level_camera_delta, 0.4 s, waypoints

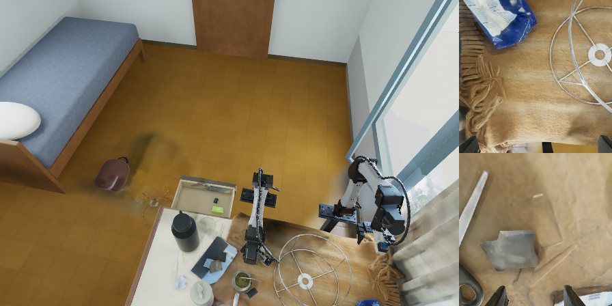R 107 1443 430, -1 100 -1, -66 -1 -75, 46. L 605 1196 390, -10 88 -46, -97 1 23, 93. Camera 1500, 0 81 59, 100 0 0

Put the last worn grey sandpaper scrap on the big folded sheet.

R521515513501482500521 L500500500
